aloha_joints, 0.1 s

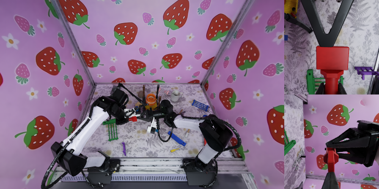R joints 40 97 49 42 -57 -100, 233 80 228, -13 99 -5, -10 4 99, 0. L joints -28 75 79 -78 10 53, 216 152 229, 15 -30 -94, -98 -14 -11, 19. Camera -124 55 882, 64 0 -77, 0 -100 -1
[-0.492, 1.315, 1.386, -1.353, 0.181, 0.918, 0.20, 0.706, 1.699, 0.863, 0.733, -1.003, -1.744, 0.00]

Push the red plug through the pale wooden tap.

[-0.493, 1.314, 1.386, -1.363, 0.175, 0.916, 0.00, 0.692, 1.671, 0.854, 0.712, -1.014, -1.765, 0.42]
